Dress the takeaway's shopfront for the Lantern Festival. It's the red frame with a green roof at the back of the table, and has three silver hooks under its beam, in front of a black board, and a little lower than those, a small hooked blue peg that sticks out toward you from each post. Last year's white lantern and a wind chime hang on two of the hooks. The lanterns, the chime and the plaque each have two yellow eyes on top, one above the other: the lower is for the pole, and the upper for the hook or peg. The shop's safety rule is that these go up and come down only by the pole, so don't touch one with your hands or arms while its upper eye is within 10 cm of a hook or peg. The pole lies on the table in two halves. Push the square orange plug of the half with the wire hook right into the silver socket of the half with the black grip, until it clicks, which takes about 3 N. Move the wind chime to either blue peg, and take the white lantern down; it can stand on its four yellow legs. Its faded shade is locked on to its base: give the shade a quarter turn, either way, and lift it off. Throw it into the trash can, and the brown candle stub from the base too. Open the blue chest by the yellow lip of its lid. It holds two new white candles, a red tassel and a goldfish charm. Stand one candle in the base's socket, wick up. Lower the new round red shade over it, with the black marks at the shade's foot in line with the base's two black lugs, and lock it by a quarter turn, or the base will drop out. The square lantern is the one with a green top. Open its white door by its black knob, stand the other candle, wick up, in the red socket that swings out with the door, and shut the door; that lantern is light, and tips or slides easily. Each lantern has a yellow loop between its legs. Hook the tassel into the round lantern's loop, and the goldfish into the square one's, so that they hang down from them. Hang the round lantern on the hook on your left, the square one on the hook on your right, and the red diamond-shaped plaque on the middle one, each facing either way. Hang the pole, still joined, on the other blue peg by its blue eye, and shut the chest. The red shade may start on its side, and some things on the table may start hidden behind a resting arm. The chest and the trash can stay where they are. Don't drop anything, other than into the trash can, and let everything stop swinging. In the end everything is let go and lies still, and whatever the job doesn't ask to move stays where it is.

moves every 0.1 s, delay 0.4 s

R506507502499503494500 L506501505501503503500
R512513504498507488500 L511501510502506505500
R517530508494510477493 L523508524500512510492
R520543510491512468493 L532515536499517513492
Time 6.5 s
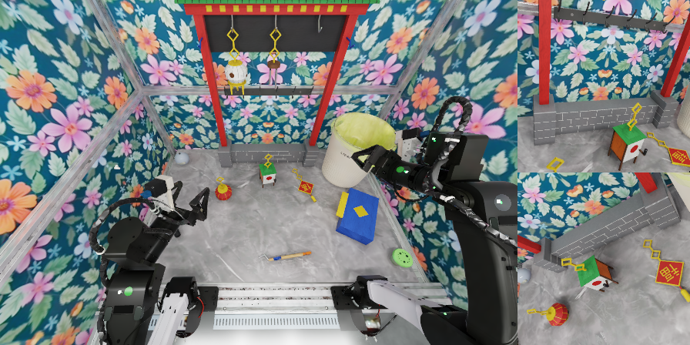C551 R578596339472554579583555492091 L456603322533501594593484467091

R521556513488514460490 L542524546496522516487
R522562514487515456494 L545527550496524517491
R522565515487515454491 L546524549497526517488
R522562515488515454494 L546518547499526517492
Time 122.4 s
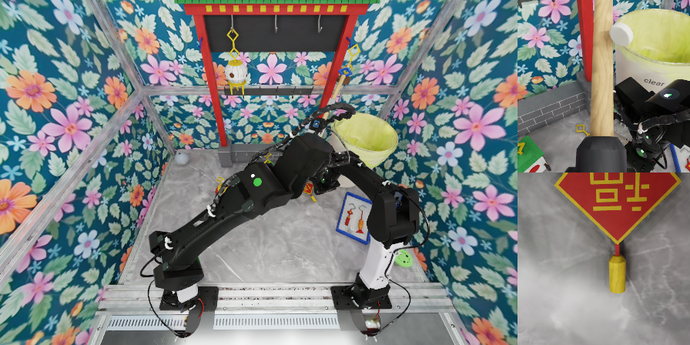C551 R572677364497600509594499534033 L538588342544534583589500454024

L503495509502498498490
L502495508502498498490
L500494505502498498490
L499492503502499498490
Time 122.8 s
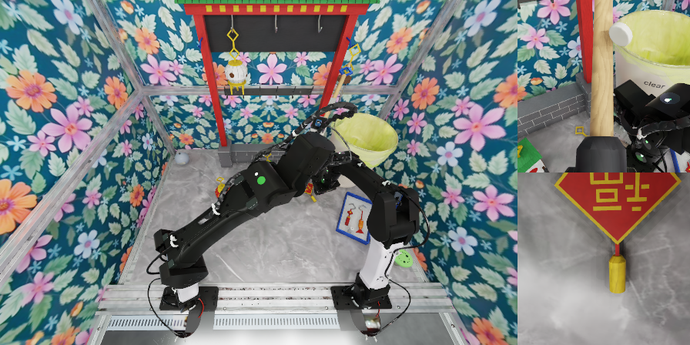C551 R572677364497600509594499534033 L539588344543534584589500454024

L498491502502499497490
L497491502502499497490
L497491502502499498490
L497491502502499498490
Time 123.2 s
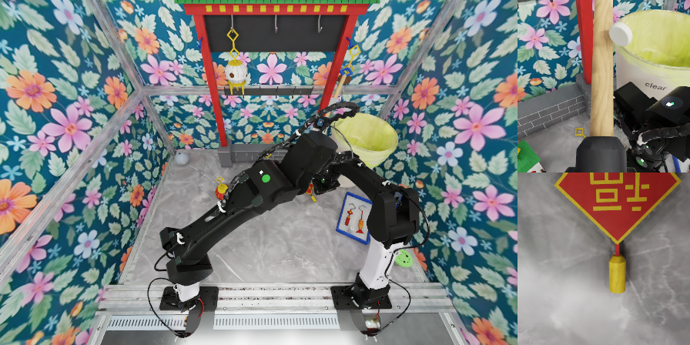C551 R572677364497600509594499534033 L540589345543534584589500455024

L498492501502499498490
L498493502
L499495501
L499495501
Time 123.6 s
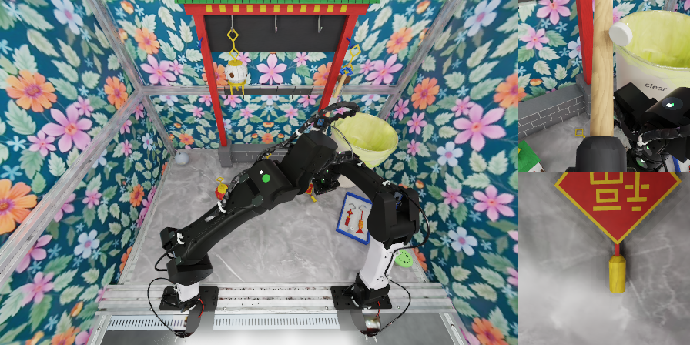C551 R572677364497600509594499534033 L540589345543534584589500455024

L499495501
L499495501
L499497501
hold
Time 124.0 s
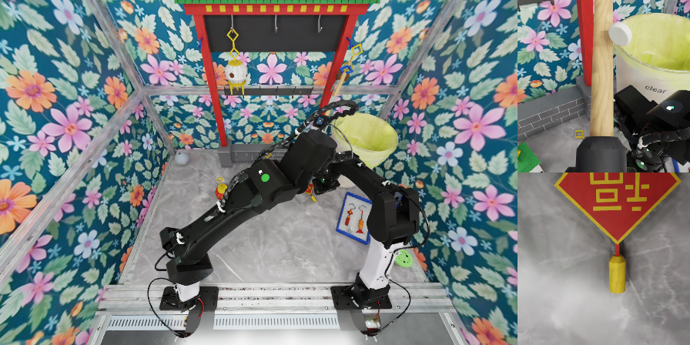C551 R572677364497600509594499534033 L540588346543533584589499455024

L500504500
L500504500
L500504500
L501504500
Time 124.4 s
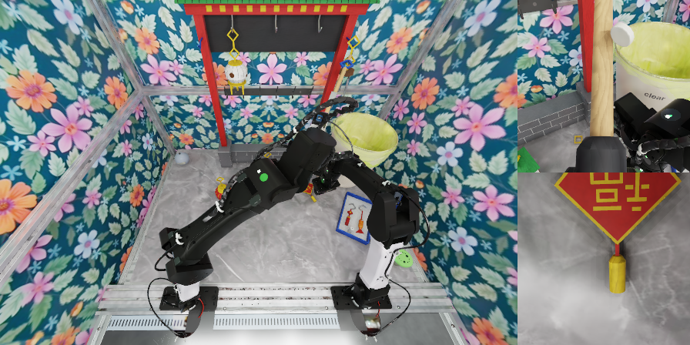C551 R572677364497600509594499534033 L540586346543530585589498455024

L501504500
L501506503
L501508506499499501490
L500511507498499502490
